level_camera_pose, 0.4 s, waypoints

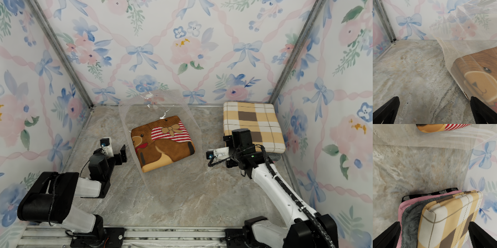R 185 715 442, -12 73 67, -12 -68 72, 85. L -354 786 488, -7 28 96, 100 2 7, 91. Camera 881, 0 78 63, 100 0 0
R546679360488573567488432572085 L412696372493528596600502507091

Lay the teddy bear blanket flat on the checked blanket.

R509689364479569570479427565086 L412696372493528596600502507092
